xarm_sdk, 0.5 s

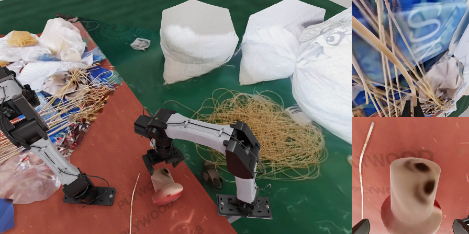R 87 16 129, -31 4 -95, 45 -87 -18, 91. L 375 648 126, 44 24 -87, 71 50 50, 5. Camera -185 -45 869, 57 3 -82, 6 -100 1
right.set_servo_cartesian([86.6, 16.1, 129.0, -169.1, 15.0, 30.2])
right.set_gripper_position(841)
left.set_servo_cartesian([375.3, 647.9, 126.1, 150.1, 2.7, 124.0])
left.set_gripper_position(45)

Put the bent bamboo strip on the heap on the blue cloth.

right.set_servo_cartesian([86.7, 16.0, 128.0, -169.2, 15.1, 30.1])
right.set_gripper_position(850)
left.set_servo_cartesian([368.3, 656.7, 122.2, 150.2, 3.0, 126.1])
left.set_gripper_position(0)
